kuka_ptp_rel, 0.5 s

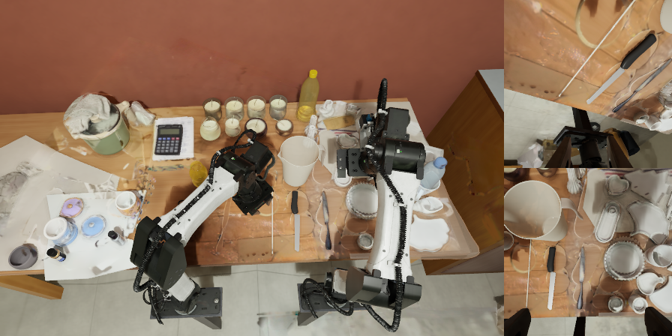R joints -13 76 98 -84 -6 -11, 271 -266 319, 47 -1 -88, -2 -100 0, 94. L joints -38 92 82 -69 15 -74, 229 -15 175, -1 -31 -95, 56 -79 25, 31. Camera -139 13 1000, 52 0 -85, -4 -100 -2

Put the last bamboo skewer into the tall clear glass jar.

R: GRIP(94.0)
L: PTP_REL {A1 -13.96, A2 -0.70, A3 -8.66, A4 5.33, A5 -13.44, A6 4.96}
L: GRIP(32.1)
